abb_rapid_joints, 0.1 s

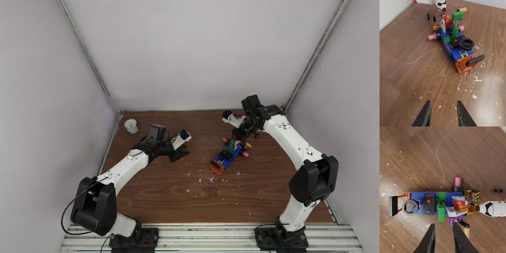R joints 17 103 100 -64 -10 -29, 391 -151 196, 30 28 -91, 74 -67 3, 26. L joints -20 85 58 -20 35 32, 334 85 166, 33 -73 -60, -91 -41 0, 33. Camera -110 37 879, 64 3 -77, 1 -100 -4
T_ROB_R: MoveAbsJ [16.8,102.6,99.7,-64.0,-10.4,-29.4], vmax, fine, tool0;
T_ROB_R: g_MoveTo 25.9;
T_ROB_L: MoveAbsJ [-20.0,84.7,57.9,-20.3,35.4,32.3], vmax, fine, tool0;
T_ROB_L: g_MoveTo 33.0;

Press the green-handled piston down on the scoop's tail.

T_ROB_R: MoveAbsJ [18.7,109.1,107.6,-73.7,-5.3,-25.3], vmax, fine, tool0;
T_ROB_R: g_MoveTo 26.1;
T_ROB_L: MoveAbsJ [-19.7,83.0,57.2,-20.8,33.9,31.2], vmax, fine, tool0;
T_ROB_L: g_MoveTo 33.2;
